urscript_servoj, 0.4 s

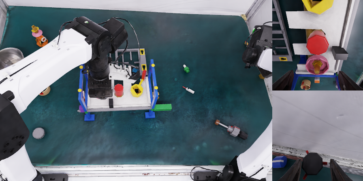R joints -15 115 73 -12 52 45, 408 -554 100, 15 -86 -50, -99 -17 -1, 53. L joints -36 109 96 -77 0 52, 293 96 137, 2 -1 -100, -100 -4 -2, 75. Camera -14 21 724, 44 -5 -90, -2 -100 5
servoj([-0.2586, 2.0000, 1.2699, -0.2032, 0.9083, 0.7811]) # right
rq_move(109) # right
servoj([-0.6265, 1.9035, 1.6820, -1.3381, -0.0035, 0.9085]) # left
rq_move(48) # left

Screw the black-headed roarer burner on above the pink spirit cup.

servoj([-0.2666, 2.0363, 1.2914, -0.1772, 0.8901, 0.7637]) # right
rq_move(129) # right
rq_move(46) # left
